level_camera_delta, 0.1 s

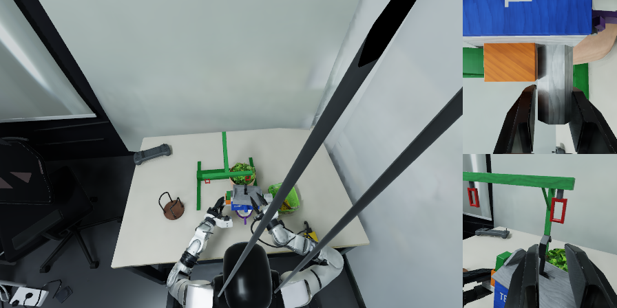R 82 737 372, -47 -12 87, 88 -8 46, 21. L -46 873 425, 42 13 90, 0 99 -14, 24. Camera 1023, -1 78 62, 100 1 0

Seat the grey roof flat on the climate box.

R500500500500500500501 L500493499504500498476
